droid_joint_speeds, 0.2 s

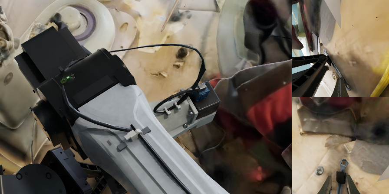R joints 57 135 110 -68 16 98, 277 38 22, 20 -19 -96, -65 -76 2, 25. L joints -53 93 18 36 -18 73, 241 72 13, 68 -41 -61, -55 27 -79, 0. Camera 62 -56 808, 34 14 -93, 39 -92 0

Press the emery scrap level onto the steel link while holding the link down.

[0.00, 0.00, -0.01, 0.00, 0.00, 0.00, 0.73, 0.00, 0.00, 0.00, 0.00, 0.00, 0.00, 1.00]
